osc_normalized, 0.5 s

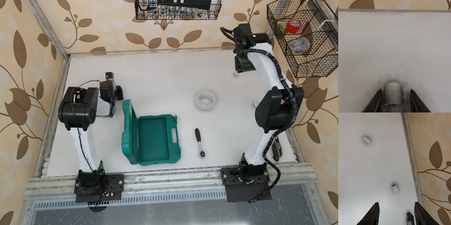R 413 -364 221, 28 -49 -83, -21 -87 44, 45. L 491 276 20, 87 1 -48, 1 -100 0, 38. Camera -175 31 917, 49 -3 -87, -6 -100 0

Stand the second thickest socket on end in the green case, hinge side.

[-0.149, -0.115, -0.305, 0.022, 0.309, 0.182, 0.02, 0.000, 0.000, 0.000, 0.000, 0.000, 0.000, 0.20]
